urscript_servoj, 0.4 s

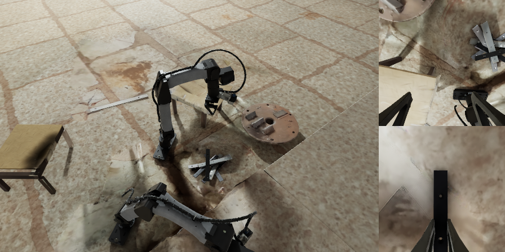R joints -10 125 117 -73 -13 -67, 460 -274 136, 20 19 -96, 84 -54 7, 21. L joints 34 89 96 -91 0 34, 231 385 243, 11 7 -99, 1 -100 -7, 93. Camera 408 -583 1112, -21 66 -72, 95 31 0
servoj([-0.1776, 2.1756, 2.0415, -1.2694, -0.2318, -1.1683]) # right
rq_move(197) # right
servoj([0.5959, 1.5491, 1.6839, -1.5815, 0.0043, 0.5861]) # left
rq_move(0) # left

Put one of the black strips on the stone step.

servoj([-0.1878, 2.2232, 2.0263, -1.2720, -0.2570, -1.1662]) # right
rq_move(255) # right
